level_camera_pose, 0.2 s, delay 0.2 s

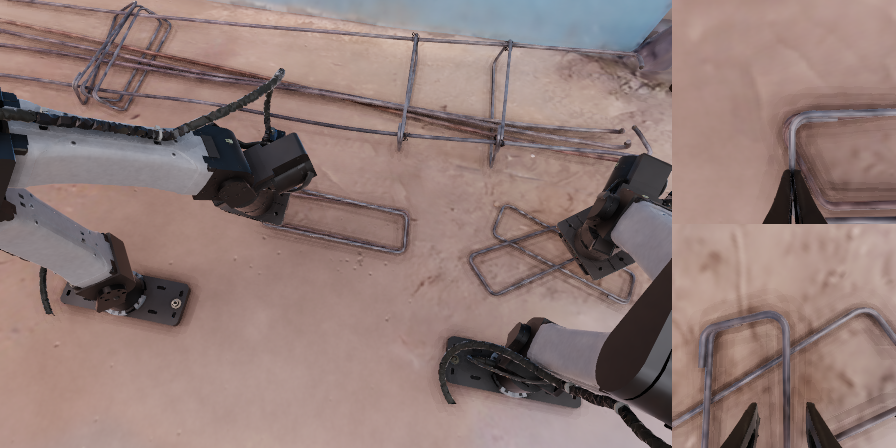R 420 687 241, 33 93 15, 40 1 -92, 35. L -121 680 325, 2 95 31, 96 6 -26, 4. Camera 713, 0 92 39, 100 0 0
R605672310533593515540501408035 L470670331502595531596506474004

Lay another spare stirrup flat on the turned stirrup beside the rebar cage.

R604674309531594513540499409036 L470670331502595531596506474000
